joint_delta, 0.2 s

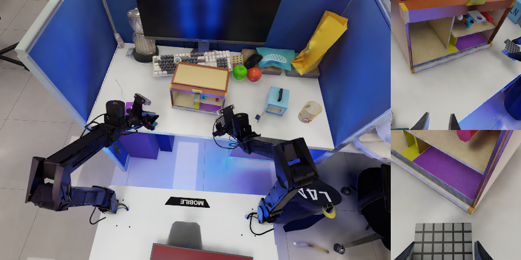R joints 22 97 41 22 -5 -7, 402 -136 56, 72 37 -59, 48 -87 5, 46. L joints -10 77 40 3 31 6, 356 163 152, 62 -63 -46, -61 -76 22, 19. Camera -118 -21 908, 48 1 -88, 6 -100 2

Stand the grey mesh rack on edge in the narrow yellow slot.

R535537474673408362489 L479643604490602529493
